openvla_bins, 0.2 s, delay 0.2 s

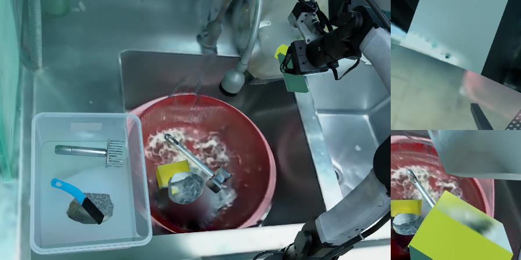R 212 -140 957, -39 14 91, 90 -16 41, 32. L -491 168 395, -45 2 89, 84 -33 43, 92. Camera 1175, 29 -44 -85

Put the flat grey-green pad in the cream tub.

129 115 138 127 130 133 81 128 128 128 128 128 128 255
